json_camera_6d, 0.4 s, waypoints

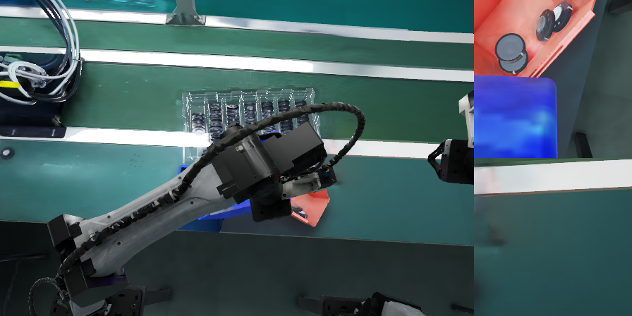R 362 3 548, 3 -6 100, 100 8 -2, 38. L 71 79 609, 25 32 92, 17 91 -37, 2. Camera 803, 0 -38 -93
{"right": {"position": [0.362, 0.003, 0.548], "rotation": [0.078, -0.995, -0.059, 0.997, 0.080, -0.023], "gripper": 0.038}, "left": {"position": [0.071, 0.079, 0.609], "rotation": [0.953, -0.251, -0.171, 0.175, 0.914, -0.365], "gripper": 0.002}}

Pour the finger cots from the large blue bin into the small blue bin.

{"right": {"position": [0.362, 0.003, 0.548], "rotation": [0.078, -0.995, -0.059, 0.997, 0.080, -0.023], "gripper": 0.039}, "left": {"position": [0.096, 0.090, 0.600], "rotation": [0.943, -0.216, -0.251, 0.101, 0.909, -0.404], "gripper": 0.000}}
